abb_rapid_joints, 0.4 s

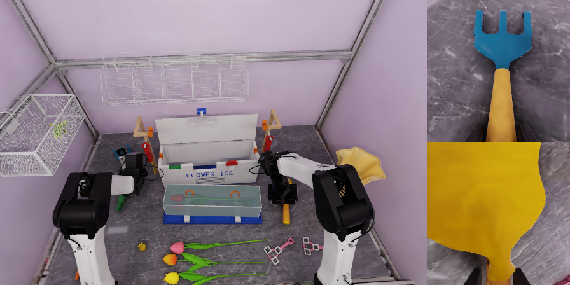R joints 14 114 76 -65 17 31, 306 -279 24, -15 -33 -93, -23 -91 35, 31. L joints -3 122 64 15 -26 -23, 508 349 14, 68 40 -61, 52 -85 2, 35. Camera -62 11 809, 67 -3 -74, -5 -100 -1
T_ROB_R: MoveAbsJ [14.3,114.3,75.8,-65.0,16.7,30.8], vmax, fine, tool0;
T_ROB_R: g_MoveTo 31.1;
T_ROB_L: MoveAbsJ [-2.9,121.5,63.9,15.2,-26.1,-23.4], vmax, fine, tool0;
T_ROB_L: g_MoveTo 35.0;

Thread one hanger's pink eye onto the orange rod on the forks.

T_ROB_R: MoveAbsJ [16.3,111.0,84.1,-75.9,15.4,31.7], vmax, fine, tool0;
T_ROB_R: g_MoveTo 32.0;
T_ROB_L: MoveAbsJ [-4.3,108.7,55.7,11.6,-26.5,-22.2], vmax, fine, tool0;
T_ROB_L: g_MoveTo 34.9;
